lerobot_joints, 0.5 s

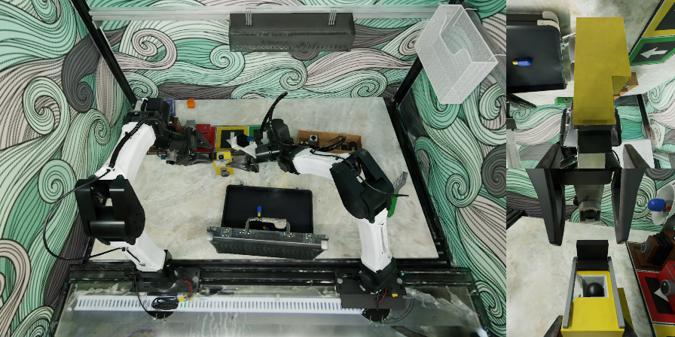R joints 36 121 77 19 -54 -27, 352 121 146, -4 97 -25, 99 7 11, 34. L joints 0 96 83 -66 45 -95, 340 183 193, 13 -72 -68, 99 5 13, 46. Camera -136 26 888, 52 2 -85, 1 -100 -2
{"right_j1.pos": 35.9, "right_j2.pos": 120.7, "right_j3.pos": 77.0, "right_j4.pos": 19.2, "right_j5.pos": -54.0, "right_j6.pos": -27.4, "right_grip.pos": 38, "left_j1.pos": -0.1, "left_j2.pos": 95.9, "left_j3.pos": 83.0, "left_j4.pos": -65.5, "left_j5.pos": 45.4, "left_j6.pos": -95.3, "left_grip.pos": 50}

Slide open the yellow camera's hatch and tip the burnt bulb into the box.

{"right_j1.pos": 32.1, "right_j2.pos": 112.3, "right_j3.pos": 77.4, "right_j4.pos": -3.5, "right_j5.pos": -47.6, "right_j6.pos": -37.5, "right_grip.pos": 20, "left_j1.pos": 3.9, "left_j2.pos": 96.4, "left_j3.pos": 89.9, "left_j4.pos": -76.1, "left_j5.pos": 46.3, "left_j6.pos": -89.8, "left_grip.pos": 51}
